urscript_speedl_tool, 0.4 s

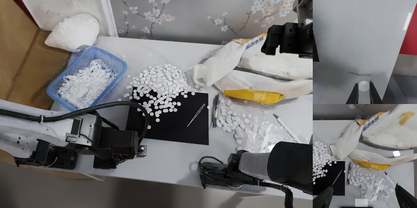R 318 404 351, 4 89 46, 99 1 -11, 92. L -147 662 140, 4 100 0, 0 0 -100, 15. Camera 704, -1 90 44, 100 1 0

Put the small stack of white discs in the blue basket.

speedl(in_tool([0.000, 0.000, 0.000, 0.00, 0.00, 0.00]), a=5) # right
rq_move(0) # right
speedl(in_tool([0.001, -0.001, -0.001, 0.00, 0.00, 0.00]), a=5) # left
rq_move(230) # left
